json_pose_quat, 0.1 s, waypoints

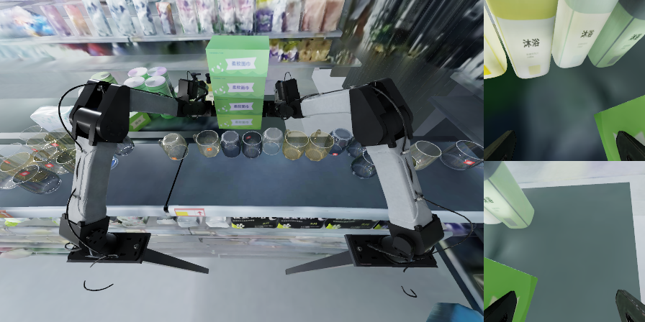R 591 -121 51, 76 27 -59, 19 -96 -19, 91. L 598 169 53, 74 -32 -59, -26 -95 19, 90. Camera -76 -3 545, 59 3 -81, 1 -100 -3
{"right": {"position": [0.591, -0.121, 0.051], "rotation": [0.130, -0.890, -0.044, -0.435], "gripper": 0.091}, "left": {"position": [0.598, 0.169, 0.053], "rotation": [0.146, 0.888, -0.076, 0.429], "gripper": 0.090}}

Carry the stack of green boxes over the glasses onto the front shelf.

{"right": {"position": [0.580, -0.099, 0.069], "rotation": [0.150, -0.884, -0.055, -0.439], "gripper": 0.092}, "left": {"position": [0.587, 0.147, 0.070], "rotation": [0.165, 0.881, -0.090, 0.434], "gripper": 0.092}}
